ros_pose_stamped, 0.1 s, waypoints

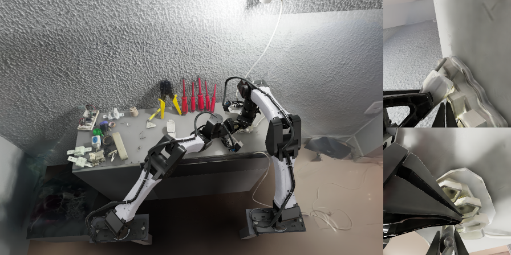R 420 -237 61, -11 0 -99, 84 -54 -9, 14. L 433 -219 43, 37 -88 -30, 6 34 -94, 0. Camera -113 31 996, 50 -2 -87, -5 -100 -1
right_pose: {position: {x: 0.4198, y: -0.2367, z: 0.0613}, orientation: {x: -0.876, y: -0.478, z: 0.050, w: 0.026}}
right_gripper: {position: 0.0138}
left_pose: {position: {x: 0.4332, y: -0.2192, z: 0.0433}, orientation: {x: -0.084, y: 0.801, z: -0.568, w: 0.168}}
left_gripper: {position: 0.0000}

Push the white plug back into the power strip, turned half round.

right_pose: {position: {x: 0.4205, y: -0.2375, z: 0.0787}, orientation: {x: -0.877, y: -0.478, z: 0.043, w: 0.024}}
right_gripper: {position: 0.0000}
left_pose: {position: {x: 0.4346, y: -0.2122, z: 0.0317}, orientation: {x: -0.089, y: 0.808, z: -0.559, w: 0.161}}
